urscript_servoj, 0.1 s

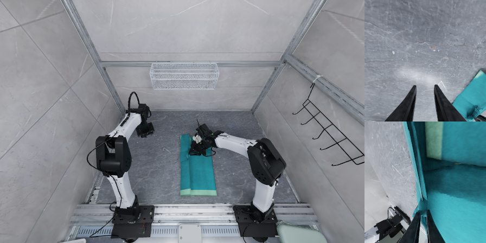R joints 35 113 75 -31 -30 44, 309 8 57, -3 59 -81, -9 -81 -58, 11. L joints -4 114 96 -64 0 -27, 413 284 107, 14 -1 -99, 40 -91 7, 33. Camera -47 64 799, 64 0 -77, 0 -100 0
servoj([0.6094, 1.9741, 1.3082, -0.5394, -0.5280, 0.7757]) # right
rq_move(224) # right
servoj([-0.0728, 1.9866, 1.6735, -1.1139, -0.0008, -0.4637]) # left
rq_move(166) # left

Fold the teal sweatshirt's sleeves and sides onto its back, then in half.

servoj([0.6057, 1.9751, 1.2763, -0.4118, -0.5728, 0.7638]) # right
rq_move(255) # right
rq_move(163) # left
